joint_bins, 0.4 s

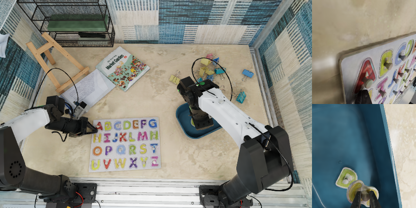R joints 25 102 76 -74 15 105, 270 -223 82, -7 -30 -95, -97 -19 13, 9. L joints 11 97 46 -45 39 9, 248 243 18, 3 -65 -76, 6 -76 65, 0. Camera 47 -41 791, 40 2 -92, 2 -100 -1

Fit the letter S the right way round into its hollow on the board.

128 128 128 128 128 128 5 128 128 128 128 128 128 0
